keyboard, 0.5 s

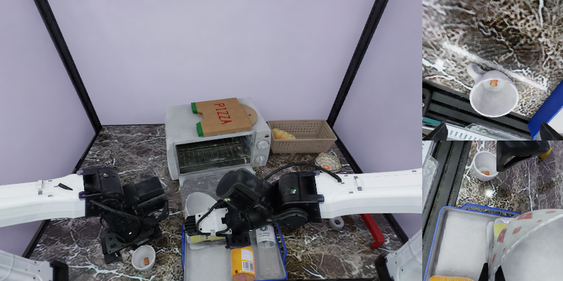R -6 525 263, -62 78 13, -15 -27 95, 4. L -195 583 250, 1 100 0, 88 -1 48, 85. Camera 684, -1 66 75, 100 2 0

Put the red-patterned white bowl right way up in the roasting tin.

R> a6 f17 s52 i6 q6 l18 x4 L> a1 s1
